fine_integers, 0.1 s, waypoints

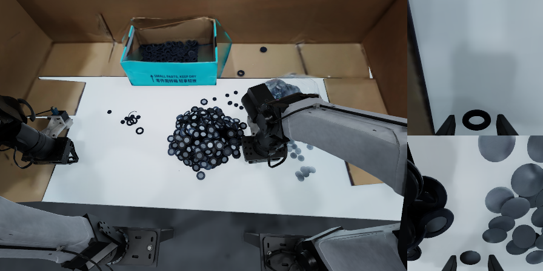R 239 -128 13, -2 -1 -100, 14 -99 1, 32. L 213 419 13, -1 -1 -100, 3 -100 1, 40. Camera 56 6 567, 41 4 -91, 4 -100 -2
23903,-12826,1338,31241,2117,-278,3201,21344,41939,1339,31323,413,-120,3950

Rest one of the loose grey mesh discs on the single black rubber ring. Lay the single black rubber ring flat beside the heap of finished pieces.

24069,-12547,938,31277,2115,-232,344,21272,41960,1053,31263,386,-240,1154
